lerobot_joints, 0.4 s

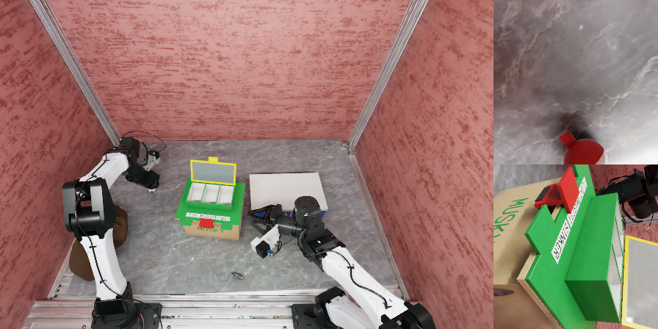R joints 23 57 30 6 -43 -93, 235 -80 200, 35 89 -29, 29 19 94, 33. L joints 8 123 99 -51 5 28, 469 343 50, 24 -7 -97, -37 -93 -2, 63. Camera -117 -56 892, 63 0 -77, 0 -100 1
{"right_j1.pos": 23.2, "right_j2.pos": 57.2, "right_j3.pos": 29.6, "right_j4.pos": 5.7, "right_j5.pos": -43.3, "right_j6.pos": -93.2, "right_grip.pos": 37, "left_j1.pos": 7.9, "left_j2.pos": 123.4, "left_j3.pos": 98.5, "left_j4.pos": -51.3, "left_j5.pos": 5.4, "left_j6.pos": 28.0, "left_grip.pos": 70}

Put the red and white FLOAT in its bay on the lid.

{"right_j1.pos": 23.2, "right_j2.pos": 57.2, "right_j3.pos": 29.6, "right_j4.pos": 5.7, "right_j5.pos": -43.3, "right_j6.pos": -93.2, "right_grip.pos": 35, "left_j1.pos": 8.1, "left_j2.pos": 127.8, "left_j3.pos": 98.0, "left_j4.pos": -50.1, "left_j5.pos": 5.7, "left_j6.pos": 28.1, "left_grip.pos": 71}
